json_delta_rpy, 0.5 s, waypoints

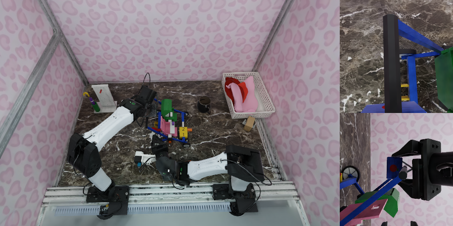R 197 71 213, 94 34 -8, 8 3 100, 21. L 371 111 196, 58 -7 -81, -2 -100 8, 52. Camera -178 11 986, 55 -1 -83, -2 -100 0

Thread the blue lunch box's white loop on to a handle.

{"right": {"position": {"x": 0.1, "y": -0.1, "z": 0.4}, "rotation": {"roll": 0.2, "pitch": 0.3, "yaw": -0.2}, "grip": 0.21}, "left": {"position": {"x": 10.8, "y": -0.8, "z": -1.2}, "rotation": {"roll": -0.4, "pitch": -0.1, "yaw": -0.4}, "grip": 0.13}}
